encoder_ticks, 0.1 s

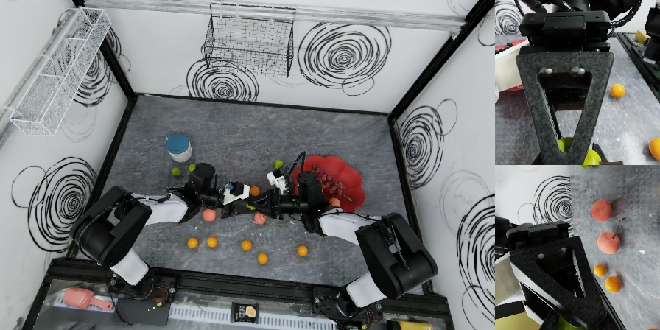R joints 29 97 35 33 -58 67, 246 -6 123, -1 96 -27, -5 -27 -96, 26. L joints -30 98 34 33 58 26, 242 2 118, -2 -96 -27, -100 2 1, 32. Camera -38 4 896, 48 3 -88, 9 -100 2
2382,3153,2441,2419,1391,2807,26,1708,3160,2439,2429,2708,2339,32

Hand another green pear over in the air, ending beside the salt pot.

2379,3152,2443,2419,1401,2794,49,1711,3156,2447,2424,2701,2331,13
